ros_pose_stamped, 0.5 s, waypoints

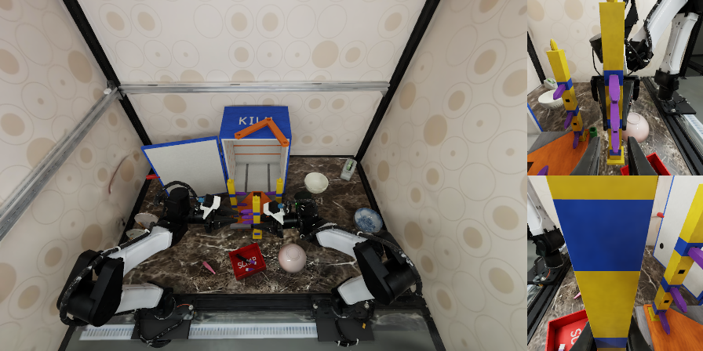R 233 -15 192, 1 99 -17, 100 -1 1, 22. L 233 64 238, -1 -100 -7, -100 1 -4, 26. Camera -145 -36 907, 64 0 -77, -1 -100 0
right_pose: {position: {x: 0.2330, y: -0.0154, z: 0.1917}, orientation: {x: -0.541, y: -0.540, z: -0.462, w: 0.449}}
right_gripper: {position: 0.0219}
left_pose: {position: {x: 0.2325, y: 0.0637, z: 0.2381}, orientation: {x: 0.506, y: -0.528, z: 0.490, w: 0.474}}
left_gripper: {position: 0.0258}

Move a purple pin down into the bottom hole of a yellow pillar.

right_pose: {position: {x: 0.2333, y: -0.0154, z: 0.1914}, orientation: {x: -0.542, y: -0.540, z: -0.461, w: 0.450}}
right_gripper: {position: 0.0000}
left_pose: {position: {x: 0.2313, y: 0.0448, z: 0.2366}, orientation: {x: 0.511, y: -0.525, z: 0.482, w: 0.480}}
left_gripper: {position: 0.0259}
